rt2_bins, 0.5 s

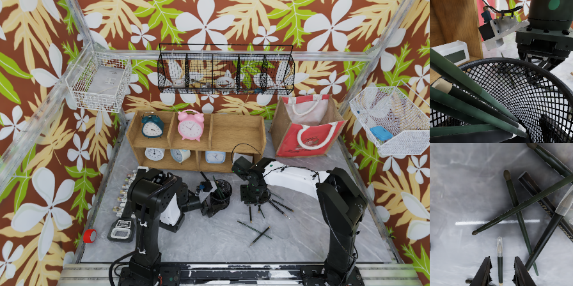R 259 -60 30, 0 0 -100, -3 -100 0, 26. L 282 66 47, 34 -92 -19, -94 -35 1, 83. Camera -124 97 872, 64 -1 -77, 0 -100 1

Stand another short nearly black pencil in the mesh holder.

0 128 128 117 128 128 128 187 128 128 128 128 128 128 44
